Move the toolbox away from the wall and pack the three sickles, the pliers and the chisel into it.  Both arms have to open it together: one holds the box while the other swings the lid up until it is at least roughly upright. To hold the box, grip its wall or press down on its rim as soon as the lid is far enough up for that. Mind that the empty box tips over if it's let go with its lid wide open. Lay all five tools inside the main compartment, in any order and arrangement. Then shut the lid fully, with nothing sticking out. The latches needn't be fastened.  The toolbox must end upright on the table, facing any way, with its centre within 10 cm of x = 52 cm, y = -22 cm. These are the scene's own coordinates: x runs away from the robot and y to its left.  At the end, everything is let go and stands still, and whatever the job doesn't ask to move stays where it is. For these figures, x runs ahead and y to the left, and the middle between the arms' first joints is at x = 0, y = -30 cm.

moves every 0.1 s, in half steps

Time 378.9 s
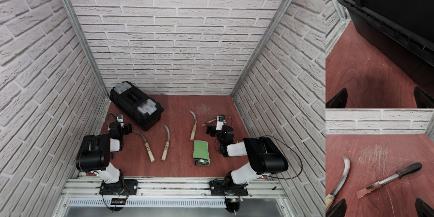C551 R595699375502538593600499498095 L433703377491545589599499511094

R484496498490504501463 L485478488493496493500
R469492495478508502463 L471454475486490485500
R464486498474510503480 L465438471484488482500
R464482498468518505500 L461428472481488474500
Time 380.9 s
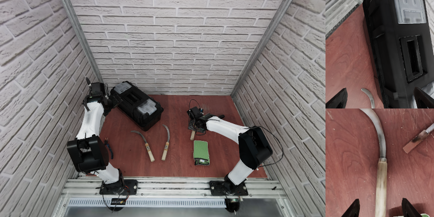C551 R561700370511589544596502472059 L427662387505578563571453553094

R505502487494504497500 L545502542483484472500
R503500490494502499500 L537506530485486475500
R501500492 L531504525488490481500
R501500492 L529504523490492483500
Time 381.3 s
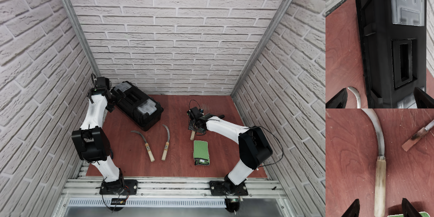C551 R561701369511590542596502471059 L432662393509581559562449560094

R501498494 L526502519493494487500
R501498494 L522502516493494489500
R501498494 L522502514493496491500
R501498494 L520500514495496490500
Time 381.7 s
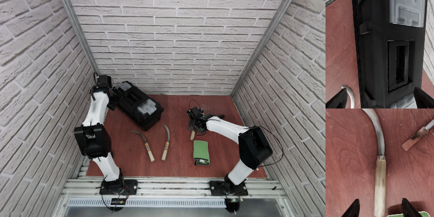C551 R561701369511590542596502471059 L434663396511581557558448563094

R501498494 L520502514495498490500
R502498496 L520502514495498490500
L515502510495498492500
L515502505495500494500
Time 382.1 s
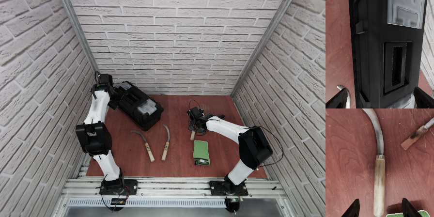C551 R562701369511590541596502471059 L435663398512582556556447564094

L512502501
L510500501
L510500501
L510502501
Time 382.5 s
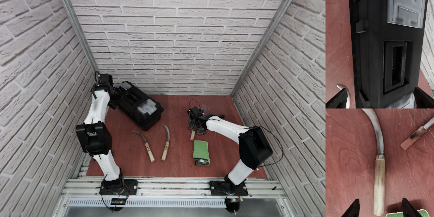C551 R562700369511590541596502471059 L435663398513582556555447565094

L510502501
L510502501
L510502501
L510502501
L510502501
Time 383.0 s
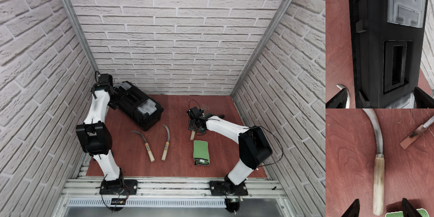C551 R562701368512591540596501471059 L435663398513582556555447565094

L508502501
L506502501
hold
hold
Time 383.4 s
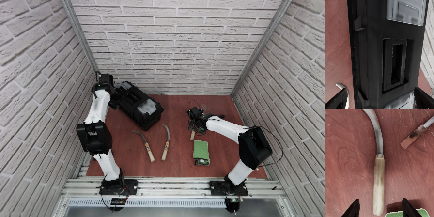C551 R562701368512591540596501471058 L436663398514582555555447565094

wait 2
R499528514502504500500 L501516508496502500500
R501554526502506500500 L501536512492504501500
R501562528502508500500 L501542514490504501500
R507566529502508500500 L501554514488506501500
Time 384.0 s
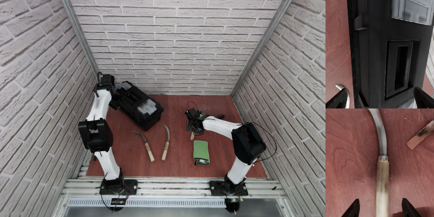C551 R560707371512591539595500470058 L436667400515584552555449566094

R511564529504506500500 L502554516488508501500
R514554523504506500500 L504550518490510501500
R516546514 L506550517490510501500
R515532509 L508546515490510503500
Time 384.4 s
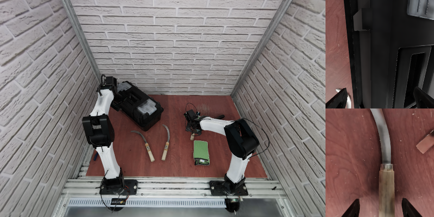C551 R560715374513591540595501468058 L437677404516588545556454569094

R515528509 L510542515492508503500
R516524502502502498460 L507534513496506502500
R516520498500502498460 L505532510496506502500
R513486489500500498460 L505536508496504502500
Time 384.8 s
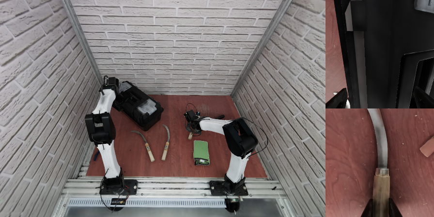C551 R560717376512590541594502467022 L439681406518589543558455568094

R510456481498500498478 L501530508
R507434475498500498479 L499522506
R508432481500502498479 L496518504
R503428488504502500479 L496516504500502504460
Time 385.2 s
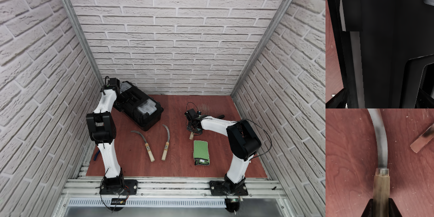C551 R561711373513591539594500467022 L439683407519588543558455568091

R501434488 L496516502500502504460
R505440485 L494518499498500504460
R507442489 L494518499498502504460
R507446493 L494518499498502504460
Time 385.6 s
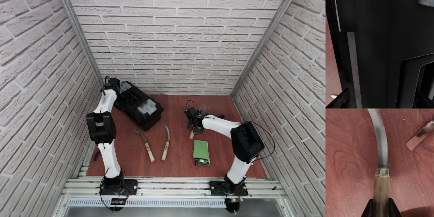C551 R560706372513592538594500467022 L439683407519588543558455568087

R508450495506502499490 L494518499
R506454495506502499490 L494518499
R506454497506502499490 L494516499
R506454497508502499490 L494518499
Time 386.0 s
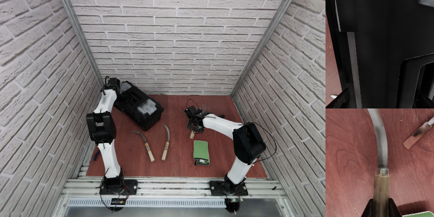C551 R560703371514592537594499467022 L439683407519588543558455568087

R506454499508502501490 L494518499
R508460499508502501490 L494518499
R506464501508502501490 L494518499
R506468503508502501490 L494518499
